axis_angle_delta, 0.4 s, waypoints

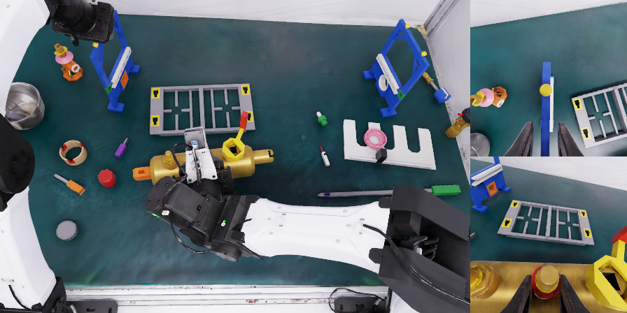R 282 51 113, 88 9 -46, 13 -99 6, 29. L 530 256 190, 50 -10 -86, -21 -98 0, 23. Camera -14 21 724, 44 -5 -90, -2 -100 5

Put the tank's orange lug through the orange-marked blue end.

right rotation: 0.89 -0.45 -0.09 0.1; gripper: 0.0
left position: 0.4 -0.1 -1.4; rotation: 0.06 0.99 0.09 0.9; gripper: 1.5
